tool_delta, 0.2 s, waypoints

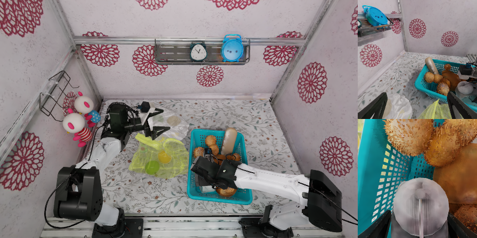R 126 789 316, -8 91 41, 99 4 11, 77. L -63 605 490, 94 11 32, 32 6 -95, 91. Camera 885, 0 78 63, 100 0 0

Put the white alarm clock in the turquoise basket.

R506499487500500500501 L499500500500500500501
